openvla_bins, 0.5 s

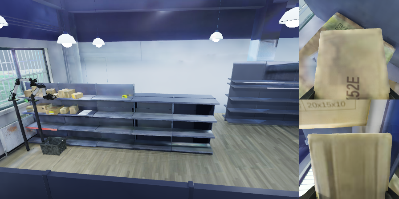R -2216 -65 3585, 2 -22 97, 0 97 22, 75. L -2798 -310 3762, -31 57 76, 88 -13 46, 81. Camera 1066, 0 -95 -30

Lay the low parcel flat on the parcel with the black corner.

125 109 121 128 127 131 180 100 104 125 125 140 132 190
